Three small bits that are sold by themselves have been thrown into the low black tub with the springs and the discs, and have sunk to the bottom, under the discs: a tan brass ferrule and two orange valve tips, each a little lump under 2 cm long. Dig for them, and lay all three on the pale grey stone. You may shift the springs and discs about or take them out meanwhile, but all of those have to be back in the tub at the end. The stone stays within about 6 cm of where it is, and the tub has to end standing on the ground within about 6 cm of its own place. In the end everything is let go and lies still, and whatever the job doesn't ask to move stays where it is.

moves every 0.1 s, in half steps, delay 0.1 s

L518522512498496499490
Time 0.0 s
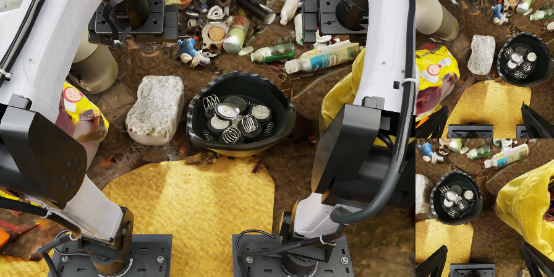C552 R554599383501588547600499501092 L472601384501589545600499501092

L533542524494492500490
L531536523494490500495
L530542529494484500500
L534544534496482499500
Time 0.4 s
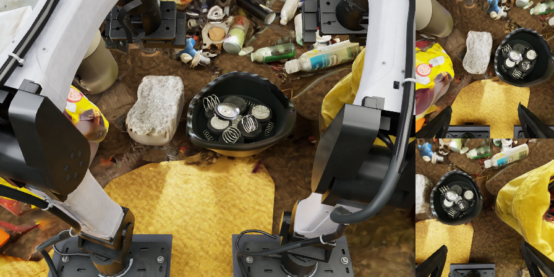C552 R554599383501588547600499501092 L476607386501591541600498501083

L538552535496480499500
L541558537494480502500
L541558539494478502500
L539554537494478502500
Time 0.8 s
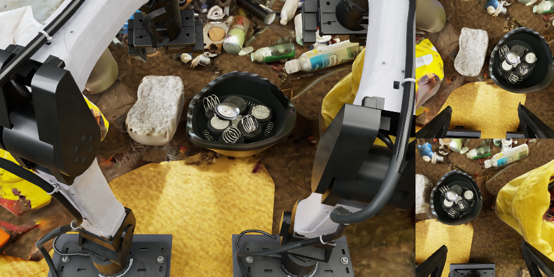C552 R554599383501588547600499501092 L483615391500593537600498507083

L539558537494478500500
L542558541494478500500
L541556539494478502500
L546556540496478501500
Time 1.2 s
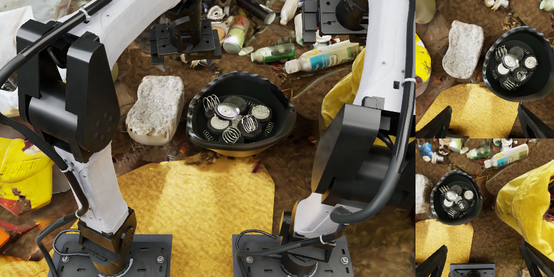C552 R554599383501588547600499501092 L490626396497595530599498514083

L550546547499478498500
L548536547501478498500
L549538551501478498500
L553540552503480497500
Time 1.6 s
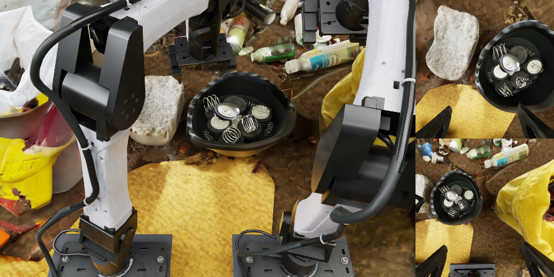C552 R554599383501588547600499501092 L497638400494597522597501522083

L553540550503480497500
L552544546501480496500
L550546547501480496500
L549546543501482496500
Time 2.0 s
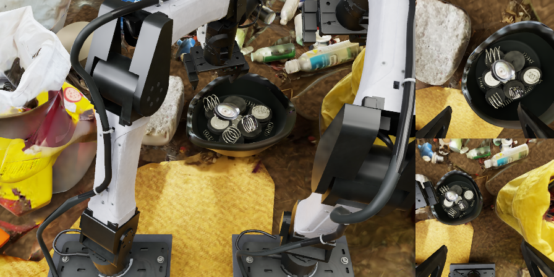C552 R554599383501588547600499501092 L504647406492598518595503530083

L540530533503486495500
L531524525502488493500
L527520524504488493500
L527522522504490493500
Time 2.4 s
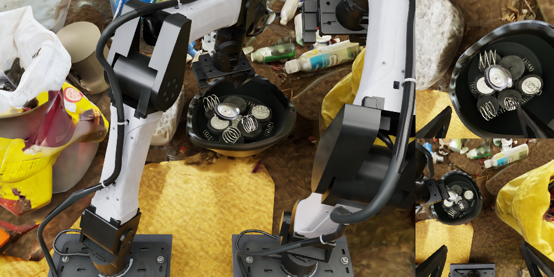C552 R554599383501588547600499501092 L508655409491598515593504535083

L524524521503490495500
L521518517501492496500
L521516517503492495500
L521512517503494495500
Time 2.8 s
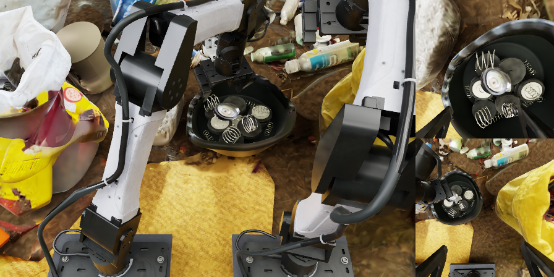C552 R554599383501588547600499501092 L509660410491599513592504538083

L521510517505494497500
L519512518503494497500
L519510518505494497500
L519504518505496497500
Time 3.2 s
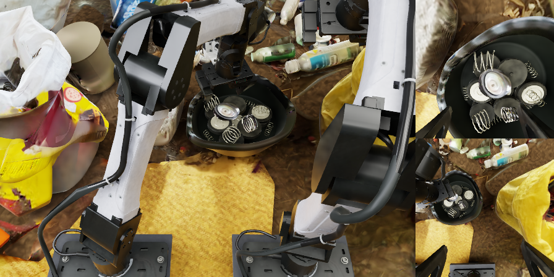C552 R554599383501588547600499501092 L509662410491599512592504540083

L519498516505496497500
L518496514505496497500
L516496514505498497500
L516496514505498497500
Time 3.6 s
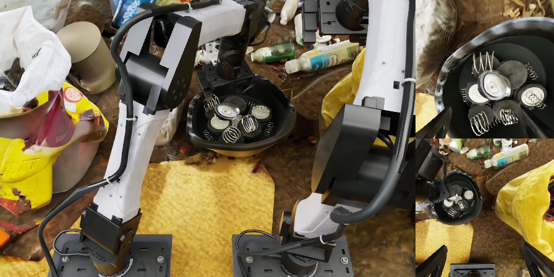C552 R554599383501588547600499501092 L510663411491599512591504541083

L516496514505498497500
L513496511
L510498506
L505500505
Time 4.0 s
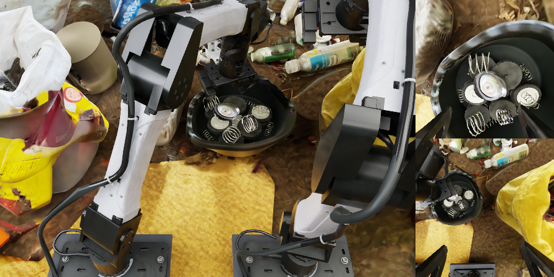C552 R554599383501588547600499501092 L511662412492599513591502541083

hold
hold
hold
hold
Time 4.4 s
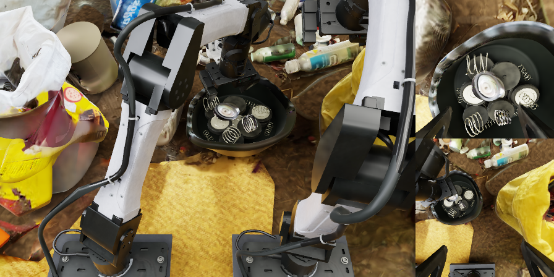C552 R554599383501588547600499501092 L512663412492599514591502542083

hold
L499524496
L500544492
L494558479
L488562470491500504500
L488556476491500504500
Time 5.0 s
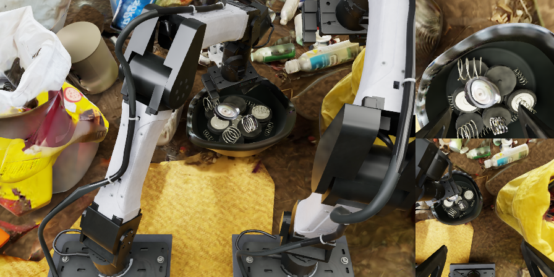C552 R554599383501588547600499501092 L513667414494598518591498542083

L486550477491500504500
L486546479491500506500
L486540479491500506500
L486536479493500504500
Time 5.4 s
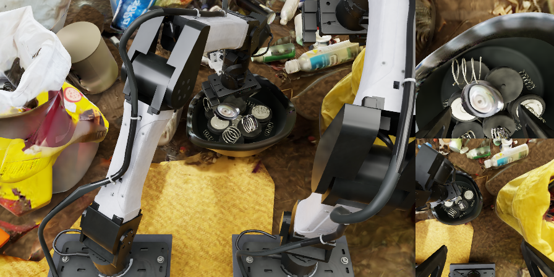C552 R554599383501588547600499501092 L513672414494598517591498542083

L489534482493500504500
L490532486493500506500
L491530490493500504500
L494522491495500503500
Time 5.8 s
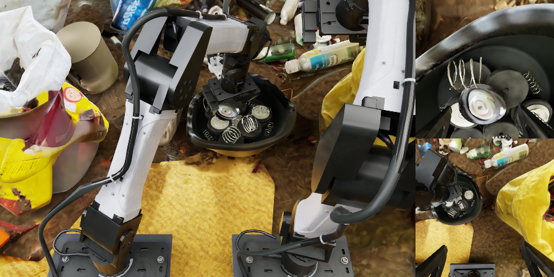C552 R554599383501588547600499501092 L513675413494598516591499542083

L494512491
L494506493
L494506493
L494506493
L494506493
L494506493
L494506493
L496506493
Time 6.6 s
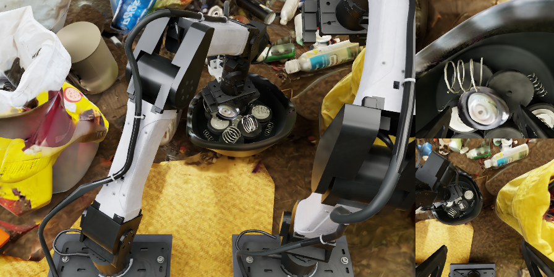C552 R554599383501588547600499501092 L513677413493599515591500542083

L497504495
L497502497
hold
hold
L498500499498500501470
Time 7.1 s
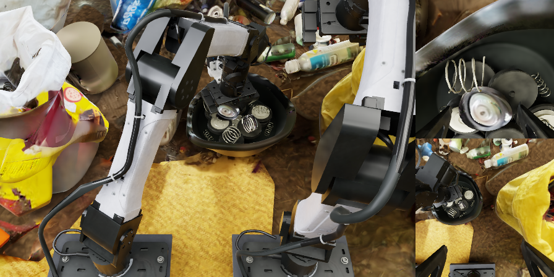C552 R554599383501588547600499501092 L513677412492599514591501542083

L498500499498500501470
L498500499499500502485
L498500499499500502488
L498500501500500500488
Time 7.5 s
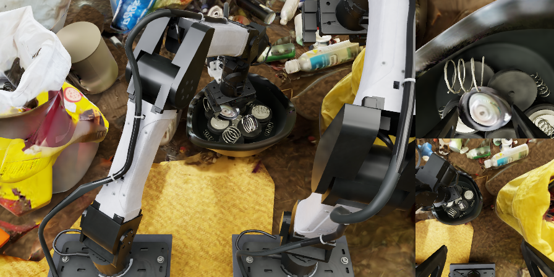C552 R554599383501588547600499501092 L513677412493599514591501542065

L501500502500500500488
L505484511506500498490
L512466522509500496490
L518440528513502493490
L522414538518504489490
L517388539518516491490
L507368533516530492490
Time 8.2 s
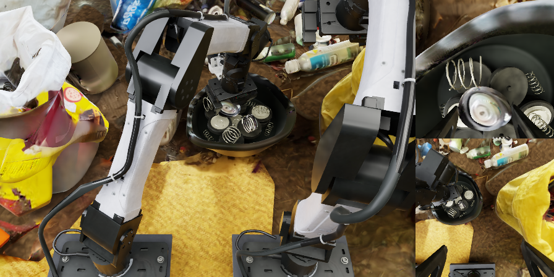C552 R554599383501588547600499501092 L513674413493599515591500541059

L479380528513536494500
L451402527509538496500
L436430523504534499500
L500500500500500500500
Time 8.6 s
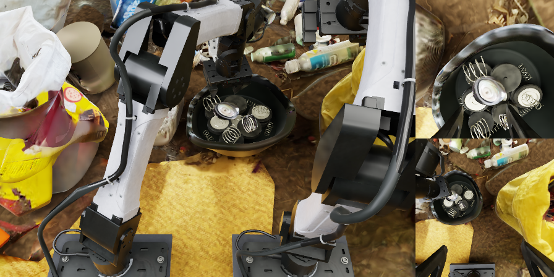C552 R554599383501588547600499501092 L509663415495599516596501527053

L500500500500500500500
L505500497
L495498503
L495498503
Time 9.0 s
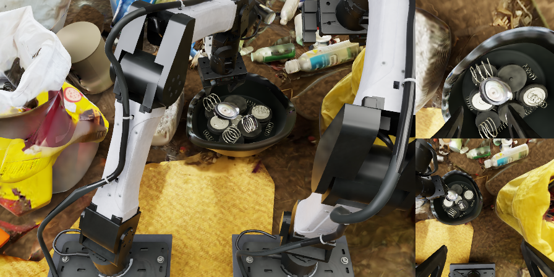C552 R554599383501588547600499501092 L507662415494599515597502526053

L495498503
L504508501502488499535
L514518496502474499535
L521528492502464499517
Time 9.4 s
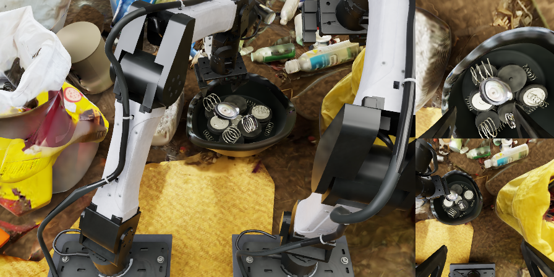C552 R554599383501588547600499501092 L507662415494599515596502528078

L525536491502458499500
L527542493502460499500
L524542496504462499500
L516534500504470501500
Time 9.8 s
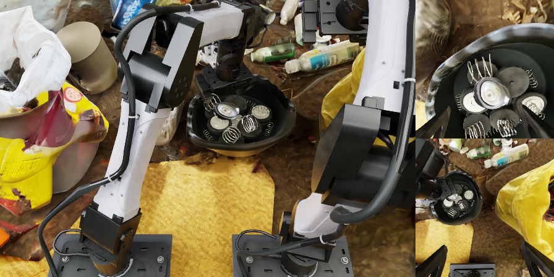C552 R554599383501588547600499501092 L510668413492599512590501544087

L508530500504480501500
L506528500505488503500
L504528499503494503500
L504526499
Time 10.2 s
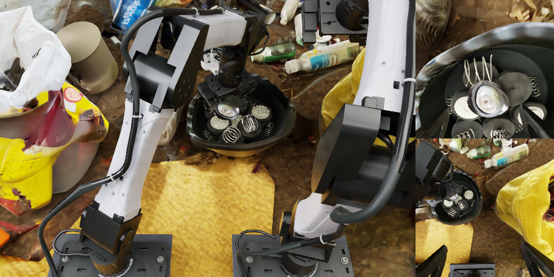C552 R554599383501588547600499501092 L511672413492599512585500553087

L504526499
L506524498
L506524498
L506520498
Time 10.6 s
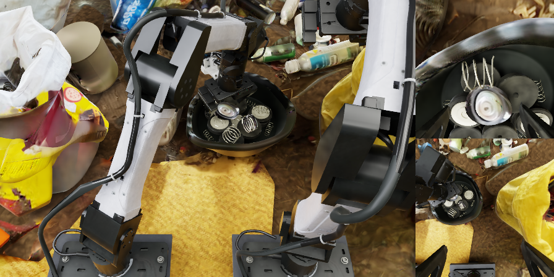C552 R554599383501588547600499501092 L511675413492599512584501554087

L504514499
L504510499
L504506501
L504506501
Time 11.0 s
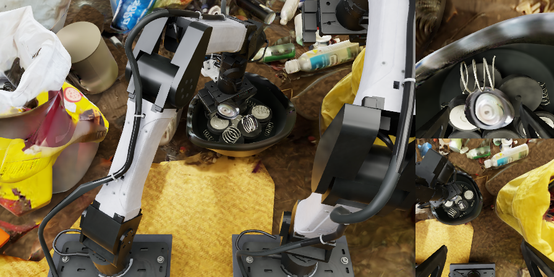C552 R554599383501588547600499501092 L511677413491599512584501554087

L504506501
L504506499
L502504499
hold
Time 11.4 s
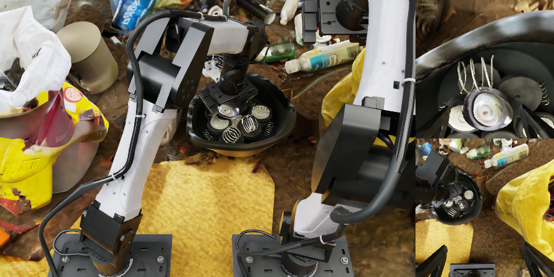C552 R554599383501588547600499501092 L512677413490599513584501554087

hold
hold
hold
L502500501500500500464
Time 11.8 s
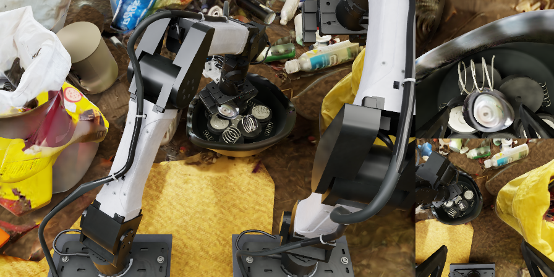C552 R554599383501588547600499501092 L511677413490599513584502554087

L502500501500500500464
L500500500500500500483
L501498502500500500489
L500498500500500500489
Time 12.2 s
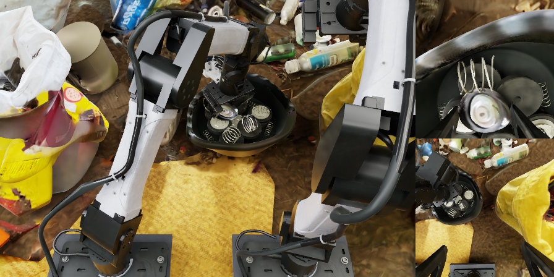C552 R554599383501588547600499501092 L511677413490599513584502554063

L501498502500500500489
L507482511505500497490
L514466521511500493490
L518440528512502491490
L524414535516504490490
L515390533514516490490
L504376524513530493490
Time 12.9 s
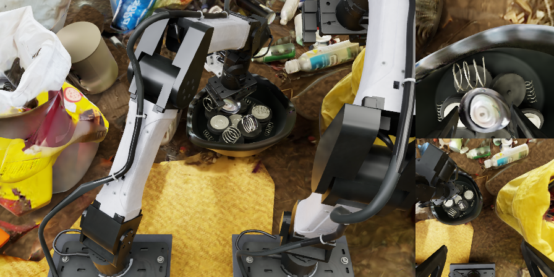C552 R554599383501588547600499501092 L513673416491598516584499554063

L472390518507538496490
L448402516505540497490
L434422516501536498490
L424442516499538498490
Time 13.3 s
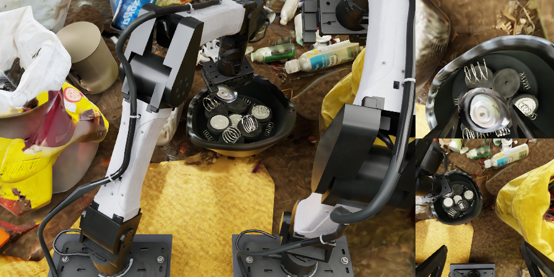C552 R554599383501588547600499501092 L509663417492598516591501541063

L421460513497542497490
L433468505497538495490
L433468512498540494490
L433464520502544493490
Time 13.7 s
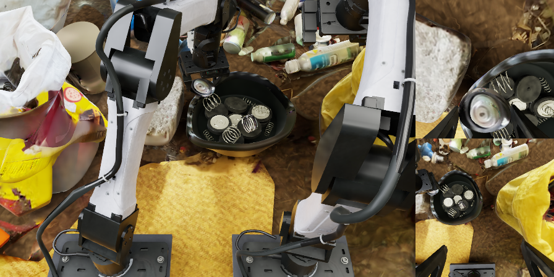C552 R554599383501588547600499501092 L495662419492599513596505527063

L444462521506540490490
L438462523506540490490
L436462523506544490490
L445464521506540492490
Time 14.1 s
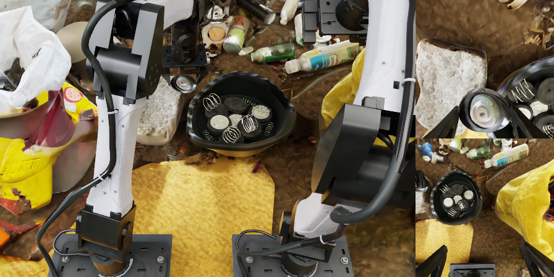C552 R554599383501588547600499501092 L484662423494599512599505511063

L444470521508540492490
L450474522508540492490
L451478519508538490490
L468478513506528492490
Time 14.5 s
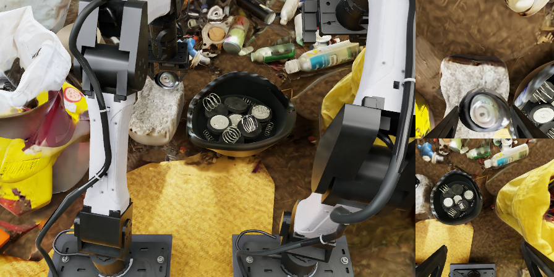C552 R554599383501588547600499501092 L474662426497599513600504495064

L487492506506524492490
L500502500506520492490
L503508495504516491490
L502504493502512491490
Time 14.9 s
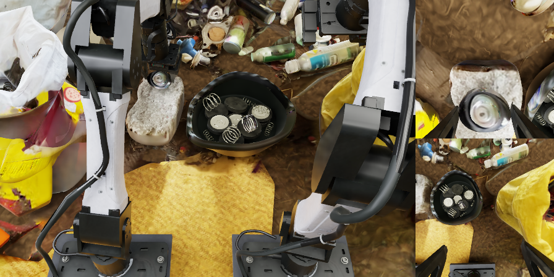C552 R554599383501588547600499501092 L470664427499599514599503486064

L499500498504510491490
L497500497504510493490
L497502497502508493490
L497502497502508493490
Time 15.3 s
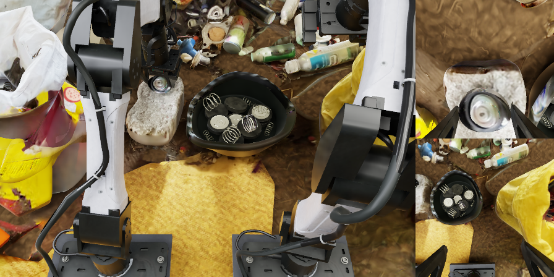C552 R554599383501588547600499501092 L470667427500599514598503482064

L498498499504506493490
L499496496502506491490
L499492496502504491490
L499492496502504491490
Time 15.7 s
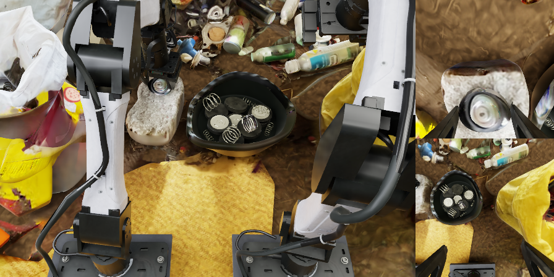C552 R554599383501588547600499501092 L470668427500599515598503480064

L499490496502504493490
L499490496502504493490
L499490496
L499490496
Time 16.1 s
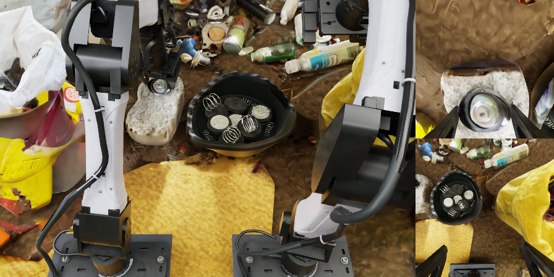C552 R554599383501588547600499501092 L470668427502599515598501479064

L499490496
L499490498
L500490500
L501490502
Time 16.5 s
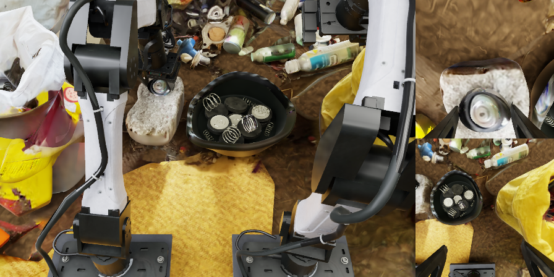C552 R554599383501588547600499501092 L470668427504599515598500478064

L501490502
L501492502
L501494504
hold
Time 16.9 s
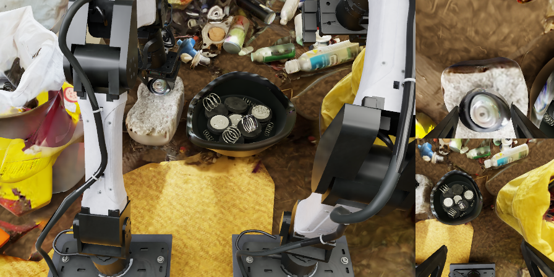C552 R554599383501588547600499501092 L470667426504599515598500478064

hold
hold
L506488509504500499514
L513476517508500498511
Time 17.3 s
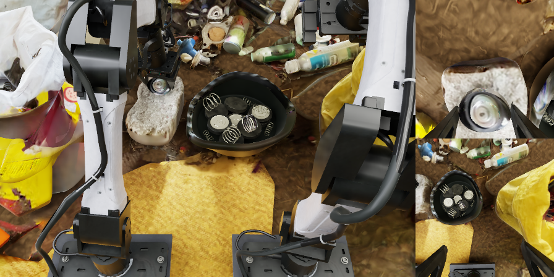C552 R554599383501588547600499501092 L470667426504599515598500478065

L523458525510504499507
L535440530514508498500
L554432523512518499500
L574436505506530500500
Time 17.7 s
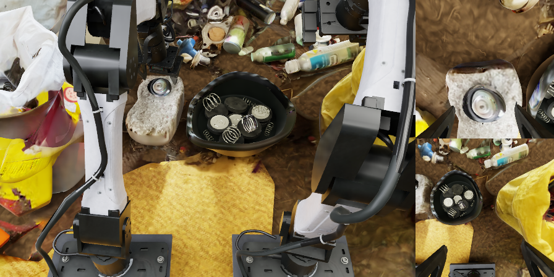C552 R554599383501588547600499501092 L471663428504599517597500477074

L590454495502538499500
L595468493502540499500
L580480497502534499500
L581490499502534499500
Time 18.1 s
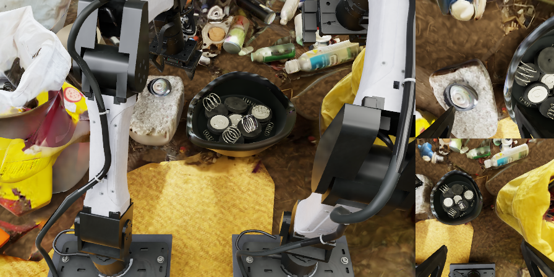C552 R554599383501588547600499501092 L483656425507599514592500461074

L586498498500536500500
L580508497498534501500
L586518498496536501500
L589526499496536501500
